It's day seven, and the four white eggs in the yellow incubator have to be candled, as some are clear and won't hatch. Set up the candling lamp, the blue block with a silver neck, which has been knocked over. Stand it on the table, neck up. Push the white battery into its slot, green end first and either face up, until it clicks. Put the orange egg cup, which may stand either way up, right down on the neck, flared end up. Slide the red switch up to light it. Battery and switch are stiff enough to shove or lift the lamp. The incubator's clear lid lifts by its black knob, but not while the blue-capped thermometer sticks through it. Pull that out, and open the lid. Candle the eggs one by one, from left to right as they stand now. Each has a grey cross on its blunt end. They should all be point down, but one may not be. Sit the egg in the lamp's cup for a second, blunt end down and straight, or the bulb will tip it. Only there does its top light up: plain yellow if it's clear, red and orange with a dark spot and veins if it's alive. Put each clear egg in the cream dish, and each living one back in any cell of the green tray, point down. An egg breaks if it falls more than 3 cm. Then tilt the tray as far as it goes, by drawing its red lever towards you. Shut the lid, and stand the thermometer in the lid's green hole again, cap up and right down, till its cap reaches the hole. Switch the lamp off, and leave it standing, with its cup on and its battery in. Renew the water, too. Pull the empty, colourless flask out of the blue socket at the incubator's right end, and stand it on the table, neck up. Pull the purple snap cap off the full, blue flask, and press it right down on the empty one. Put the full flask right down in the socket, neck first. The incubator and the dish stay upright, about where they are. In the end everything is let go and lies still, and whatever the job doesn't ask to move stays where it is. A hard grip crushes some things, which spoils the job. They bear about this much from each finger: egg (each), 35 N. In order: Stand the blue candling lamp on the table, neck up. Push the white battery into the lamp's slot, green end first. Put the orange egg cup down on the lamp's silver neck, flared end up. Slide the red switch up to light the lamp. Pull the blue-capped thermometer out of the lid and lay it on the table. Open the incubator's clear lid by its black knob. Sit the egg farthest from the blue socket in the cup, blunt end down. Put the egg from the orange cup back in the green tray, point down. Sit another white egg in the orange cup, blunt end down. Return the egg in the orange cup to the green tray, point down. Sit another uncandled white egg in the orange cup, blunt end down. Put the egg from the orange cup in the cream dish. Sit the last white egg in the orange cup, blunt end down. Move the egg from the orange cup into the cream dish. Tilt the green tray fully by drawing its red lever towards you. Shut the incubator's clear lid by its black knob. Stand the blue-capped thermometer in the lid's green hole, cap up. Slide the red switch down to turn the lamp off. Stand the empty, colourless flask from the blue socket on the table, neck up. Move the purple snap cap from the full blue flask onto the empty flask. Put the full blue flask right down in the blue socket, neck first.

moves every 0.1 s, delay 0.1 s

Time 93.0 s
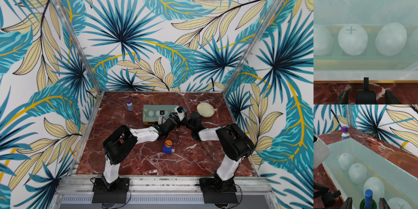C551 R526689381426521564566500575033 L510704373500566575600499501045

R500497502 L500502500
R500497501 L499503499
R500497501 L499503499
L498502499
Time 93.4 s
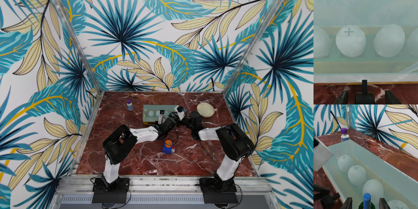C551 R526688381426521564566500575033 L510704374501566575600499499045

L498501499
hold
hold
hold
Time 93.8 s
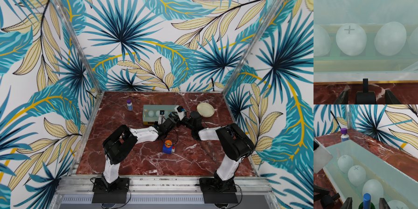C551 R526688381426521564566500575033 L510705373501567574600499499045

hold
R500499500501500500495 L499500500500499501495
R501499500501500500495 L499500500500499501495
R501499500501500500494 L499500500500499500494
R500499500501500500494 L499499500500499500494
R500500500500500500494 L500499500500499500494
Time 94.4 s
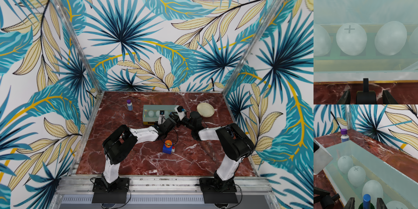C551 R526688381426520565566500575025 L510705373501567574600499499036

R500500500500500500494 L500499500500499500494
R501501500500500500494 L500499501500499500494
R500501500500500500494 L501498501500499500494
R500501499500500500494 L501498501501500500494
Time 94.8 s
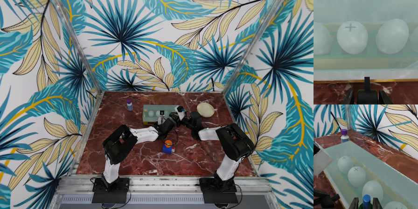C551 R526688381426520565566500575016 L509705373500568574600500500028

R500501499500500500494 L501497502501500499494
R500502500500500500495 L502497502501500499494
R500502500499500499495 L502497502501500499494
R500502499499500499495 L501497502501500499494
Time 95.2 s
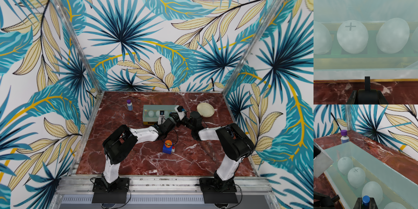C551 R525687382426520565566500575008 L510706373500568574600500499020

R500502499499500499495 L500497502501500500494
R501503499499500499495 L500497501501500500495
R501503500499500500495 L500497501501500500495
R501502500499500500507 L500497501501500500507
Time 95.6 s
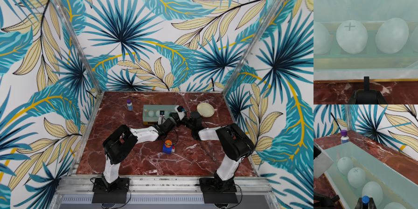C551 R525687382426520565566500575007 L510706373500568574600500499020

R500502499 L500497501
R500502499 L500497501
R500502499 L500498501
R500502499 L500498501
R500502499 L500498501
R500502499 L500498501
R500502499 L500498501
R500502499 L500498501
R500502499 L501498501
R501502500 L500498501
R500502500 L500498501
R500502499 L500498501
R500502499 L501498501
R501502500 L500498501
R501502500 L500498501
R500502499 L500498501
R500502499 L500498501
R500502499 L500498501
R500502500 L500498501
L500498501
R500502500 L500498501
R500502500 L500498501
L500498501
L501498501
hold
R500491499
R500480499 L501498501
R500470499 L500498501
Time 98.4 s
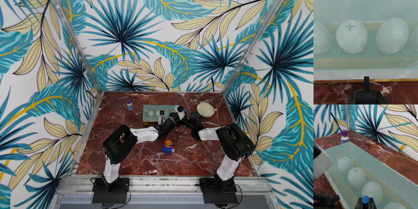C551 R526687381426520565566500575007 L510706373500568574600500499020

R499460499
R499450500
R499440500505499502500
R498432499507498504500
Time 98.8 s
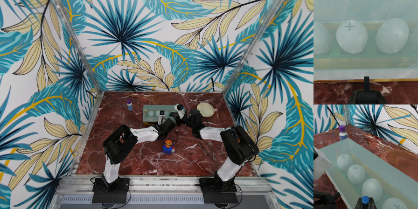C551 R526685381429529564568503573007 L510705373500568574600500499020

R497426499509498505500
R496422499511497506500
R496422499511497506500
R502433496506497501500
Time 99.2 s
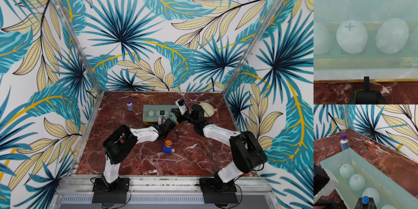C551 R527672382429527565568502574007 L510705373500568574600500499020

R508439492502498497500
R517451484497497491500
R523465476493497487500
R529483471489497482500 L500493501
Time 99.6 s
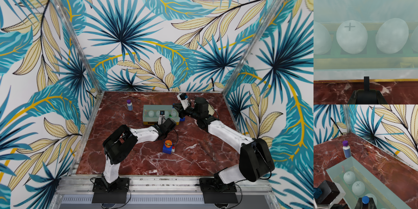C551 R530659379430534563568501574007 L510705373500568574600500499020

R529497468486496480500 L500486502
R530503467485496479500 L500480503
R531505467485496479500 L500475503
R533505466486496479500 L500469505
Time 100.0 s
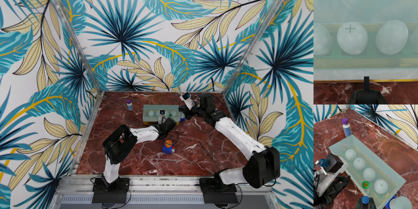C551 R538663372438559553567503575007 L510704373500568573600501500020

R533505467487496479500 L500465506
R534508467487496478500 L500464508
R534512468487497478500 L500464509
R533517470486497478500 L500467510501500499500
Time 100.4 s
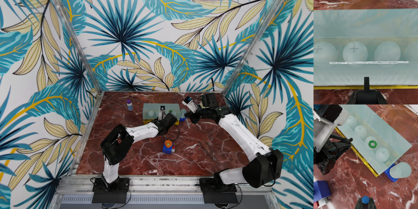C551 R548668363452578540566502575007 L510694377499567574600501500020

R533521472486497479500 L500470509
R525513481490497485500 L500479503
R524512482492497485500 L500482503
R524513483492497485500 L501482506
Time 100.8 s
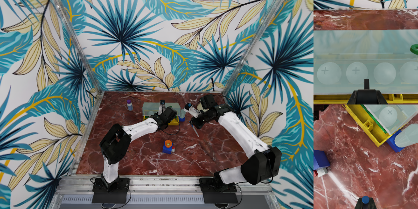C551 R556677355467591524565503576007 L509688382499566575600501501020

R520510486494498487500 L501482507
R522516485493498487500 L502482511
R524521483491498486500 L502483513
R522521484492498487500 L502484513
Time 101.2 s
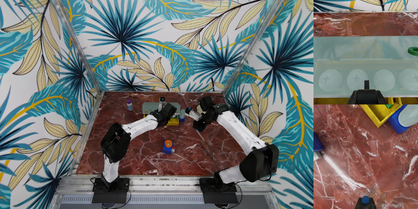C551 R562683351480597516565501576007 L509684386499567574600501501020

R523525482490498486500 L502486515501501499500
R523526482490497485500 L502488516
R522524483491497486500 L502488516
R522527483491497486500 L502489518
